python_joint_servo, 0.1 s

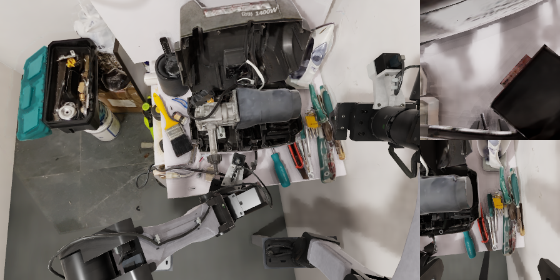R joints -14 77 100 -84 -7 -11, 280 -275 308, 48 1 -88, -1 -100 -2, 92. L joints -67 93 44 -19 -23 -45, 194 -41 21, 50 -16 -85, -30 -96 0, 17. Camera 79 28 817, 30 -1 -96, -2 -100 1
right.servo_j([-0.241, 1.342, 1.738, -1.464, -0.116, -0.199])
right.gripper.move(0.092)
left.servo_j([-1.168, 1.617, 0.767, -0.326, -0.403, -0.790])
left.gripper.move(0.017)

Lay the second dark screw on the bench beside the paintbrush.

left.servo_j([-1.168, 1.617, 0.749, -0.305, -0.403, -0.789])
